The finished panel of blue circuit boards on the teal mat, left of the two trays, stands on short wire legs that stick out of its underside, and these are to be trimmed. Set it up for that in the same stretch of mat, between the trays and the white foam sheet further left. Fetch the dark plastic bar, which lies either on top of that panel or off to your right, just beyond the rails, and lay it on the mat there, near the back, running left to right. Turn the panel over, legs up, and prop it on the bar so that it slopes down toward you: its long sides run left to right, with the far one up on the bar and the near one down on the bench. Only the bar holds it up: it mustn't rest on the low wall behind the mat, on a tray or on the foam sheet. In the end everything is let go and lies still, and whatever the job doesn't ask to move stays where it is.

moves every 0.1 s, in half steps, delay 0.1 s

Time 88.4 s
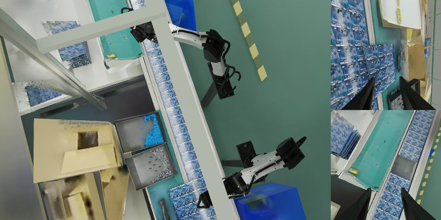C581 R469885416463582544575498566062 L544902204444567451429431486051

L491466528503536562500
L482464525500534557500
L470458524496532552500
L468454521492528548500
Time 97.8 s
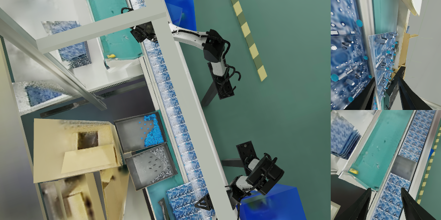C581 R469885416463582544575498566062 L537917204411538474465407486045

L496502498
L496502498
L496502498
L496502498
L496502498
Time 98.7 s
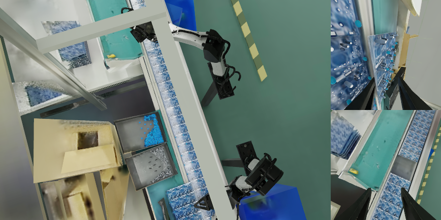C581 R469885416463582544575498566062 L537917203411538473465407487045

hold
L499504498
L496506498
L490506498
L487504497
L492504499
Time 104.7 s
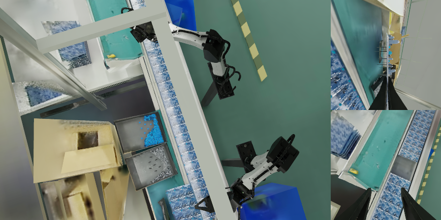C581 R469885416463582544575498566062 L534896203412539473463408488003

L487396500456514502498
L487398506452516500498
L489404509452516498498
L492406509452514498498
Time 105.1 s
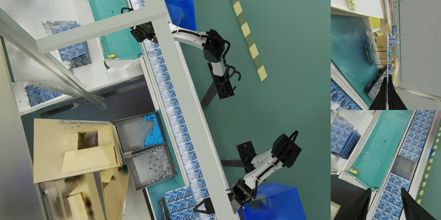C581 R469885416463582544575498566062 L531882202409531471466406508003

L496430508437518489498
L502456509424520482498
L506478508406524473498
L509486508391528467498
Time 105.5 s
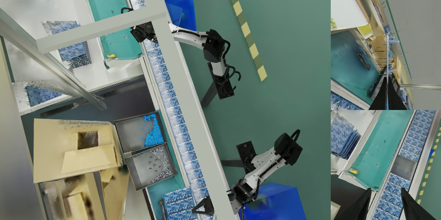C581 R469885416463582544575498566062 L529874202408527472464414536003

L508482507377532463498
L508482507369536462498
L508480507363536461498
L508478507359538459498
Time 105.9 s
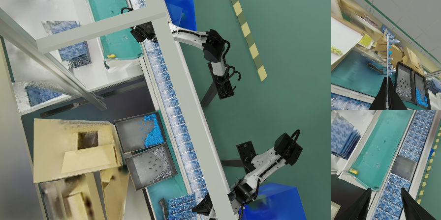C581 R469885416463582544575498566062 L529874202408529472461452579003

L508478507358538460498
L508478507358538460498
L508478507361538461498
L508478507365536463498
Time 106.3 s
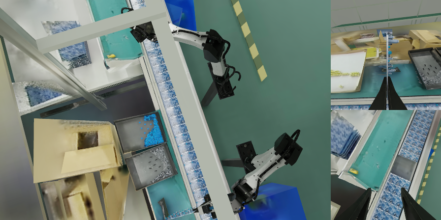C581 R469885416463582544575498566062 L529874202409529471475516595003

L508478507374534465498
L508478507384532468498
L508478507399528473498
L508478507412524476498
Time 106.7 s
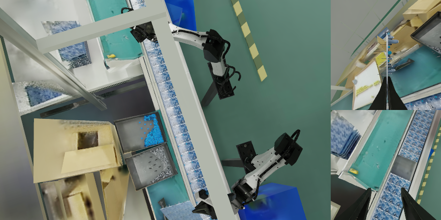C581 R469885416463582544575498566062 L529873202409529471498568574003

L499506506422520483498
L492534506429518485498
L485562507434516489498
L481586505439514488498
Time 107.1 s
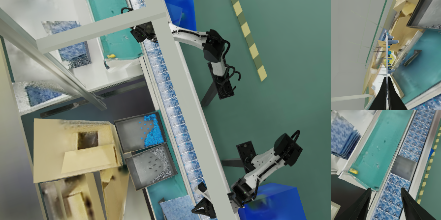C581 R469885416463582544575498566062 L528876202408527471512589545003

L481580502440512492498
L482562499438510499498
L482542497445508505498
L486532496455506511498
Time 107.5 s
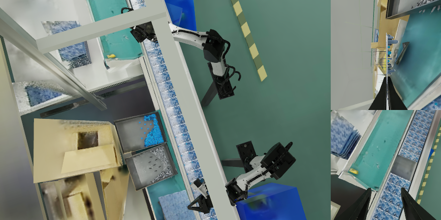C581 R469885416463582544575498566062 L525895204409530472524594525003

L489520496466504512498
L492518496474502513498
L494514499480502513498
L498516501484502513498
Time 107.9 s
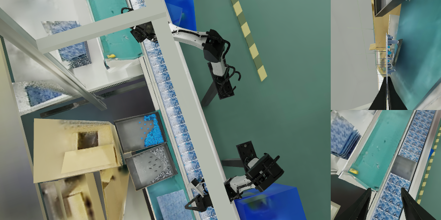C581 R469885416463582544575498566062 L522904203408526470523596513003

L503512503488502510498
L504504505489502509498
L505502506491502508498
L506506508492502506498
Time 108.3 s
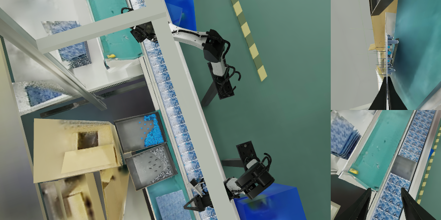C581 R469885416463582544575498566062 L521908202408523470521597510003

L508514509495502504498
L510514510
L509510511
L509508511
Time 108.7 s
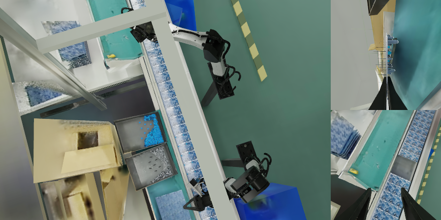C581 R469885416463582544575498566062 L521910202407521469519598509003

L509512511
L510512510
L510508510
L510502510
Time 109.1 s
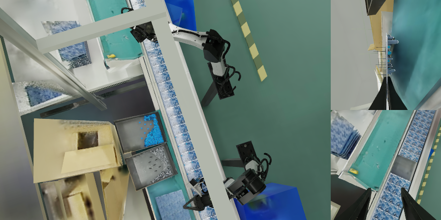C581 R469885416463582544575498566062 L521912202407521469519598509003

L510500510
L510502510
L512504511
L512504511
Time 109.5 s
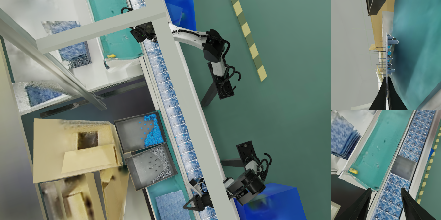C581 R469885416463582544575498566062 L521912202407520469518598508003

L512504511
L512504511
L510504510
L510504510
L508502509
L506500508
L506500508
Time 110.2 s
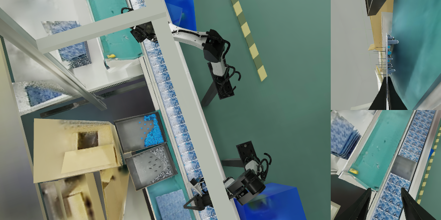C581 R469885416463582544575498566062 L521912202407520469518598508003

L506502508
L506502508
L506502508
L506502508
L506502508
L505502506
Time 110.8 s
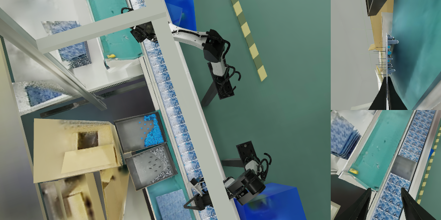C581 R469885416463582544575498566062 L522912202407520469518598508003

L504500505
L504500505
L504500505
L504500505
L503500503
hold
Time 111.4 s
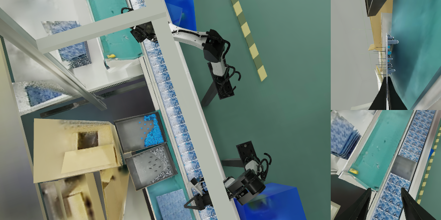C581 R469885416463582544575498566062 L522912203407520469519598508003

hold
hold
hold
hold
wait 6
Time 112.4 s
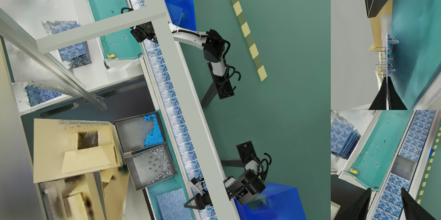C581 R469885416463582544575498566062 L522912203407520470519598508003

hold
hold
L499504498501498494540
L497510500502498490540
L496516498505498483530
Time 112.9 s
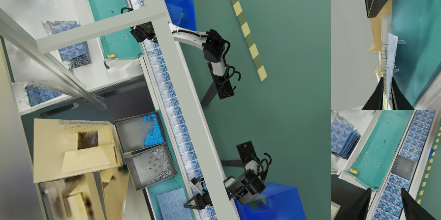C581 R469885416463582544575498566062 L522912203407520470519598507027

L496522495506498479505
L493522495508498478500
L492526493510496477500
L492528493508496475500
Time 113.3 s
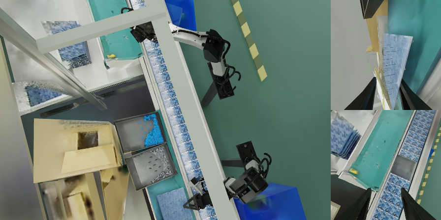C581 R469885416463582544575498566062 L522914204408526471525597508045

L494528492508496475500
L502522493506496479500
L509516495506496485500
L516510500504496489500
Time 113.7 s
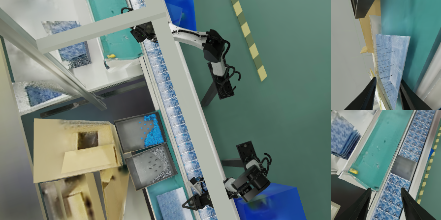C581 R469885416463582544575498566062 L522917204410534473532594511045

L520508499504496492500
L532510505504496492500
L540510509504496492500
L546506509505496493500
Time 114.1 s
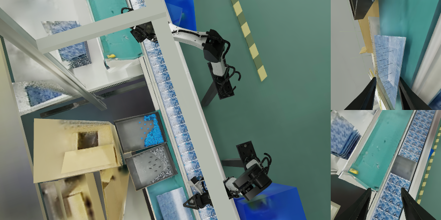C581 R469885416463582544575498566062 L524917205411536472534593511045

L546500509503498495500
L544484510
L544474513505500496500
L543460515508500491500
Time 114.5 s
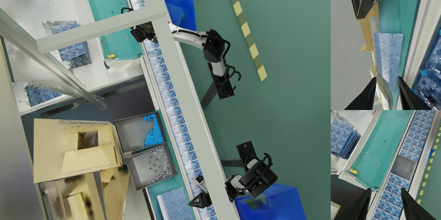C581 R469885416463582544575498566062 L530914206411534471533594509045

L543462519512500483500
L541464519519500469500
L537468517526500459500
L530482512529498456500
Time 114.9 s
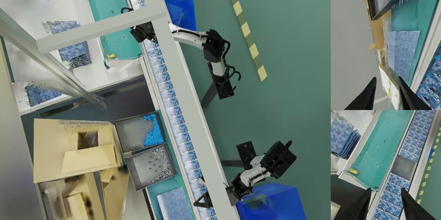C581 R469885416463582544575498566062 L534899207410531469531595505045

L533500515529498456500
L535536518530496461500
L531546516525496467500
L526536510518494478500
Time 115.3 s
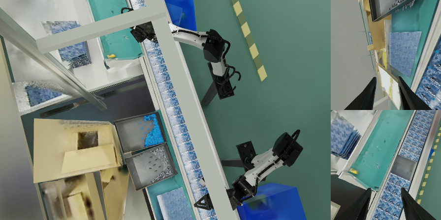C581 R469885416463582544575498566062 L535894208414543473542590510045

L518518503510494484500
L514506499507494489500
L513502497505494491500
L512500496504494492500
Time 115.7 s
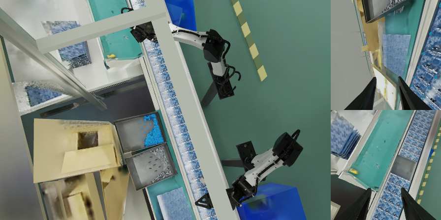C581 R469885416463582544575498566062 L536897209416549475547587514045

L512498496504494492500
L510498497504496492500
L510498497504496492500
L509496495502494493500
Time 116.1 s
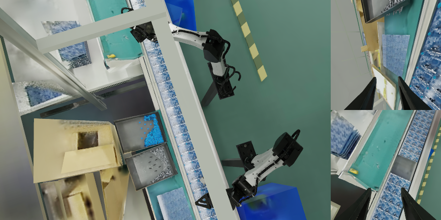C581 R469885416463582544575498566062 L537898209417549475547587515045

L509496495503494495500
L509496495503494495500
L509496495503494495500
L509496495503494495500
L509496495503494495500
L509496495503496495500
L507498497503496495500
L507504499505498496500
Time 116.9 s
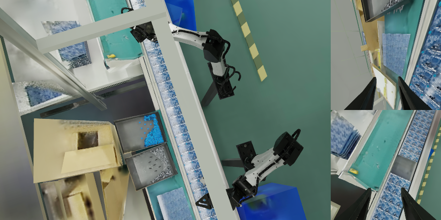C581 R469885416463582544575498566062 L537896209417550474548587515045

L506508501505498496500
L506506501
L506504501
L506504501
L506504501
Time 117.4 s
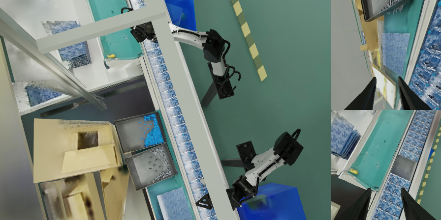C581 R469885416463582544575498566062 L537897209418551474548586515045

L504504499
L504504499
L504504499
L504504499
L504504499
L503502500
hold
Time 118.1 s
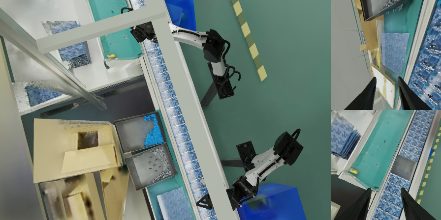C581 R469885416463582544575498566062 L538897208418551474549586516045

hold
hold
hold
hold
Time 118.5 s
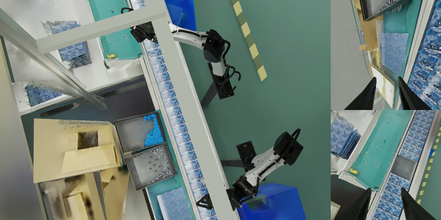C581 R469885416463582544575498566062 L538897208419552474549585517045

hold
hold
hold
hold
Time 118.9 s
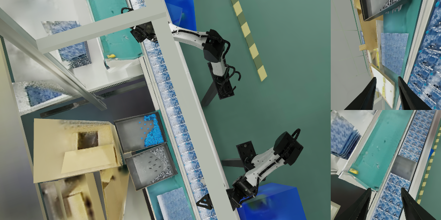C581 R469885416463582544575498566062 L538897208419552474549585517045

hold
hold
hold
hold
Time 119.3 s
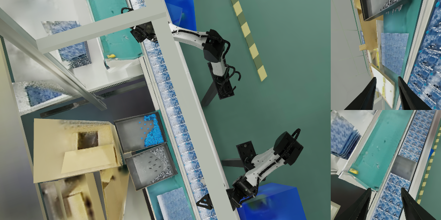C581 R469885416463582544575498566062 L538897208419552474549585517045

done
